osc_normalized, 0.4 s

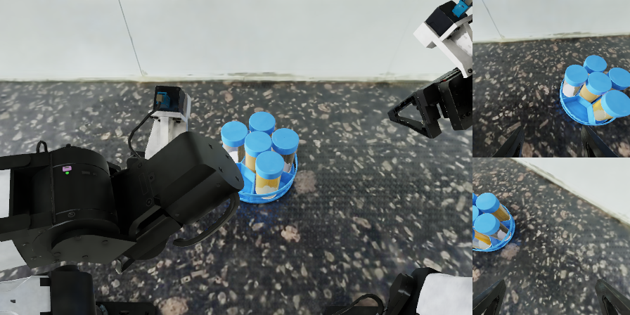R 285 -264 197, 54 39 -75, 58 -82 -1, 94. L 195 78 164, 82 -7 -57, -9 -100 0, 61. Camera -78 -1 547, 59 2 -81, 2 -100 -1

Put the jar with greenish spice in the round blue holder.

[0.000, 0.000, 0.000, 0.000, 0.000, 0.000, -0.99, -0.026, 0.307, 0.021, -0.002, 0.181, 0.048, -0.42]
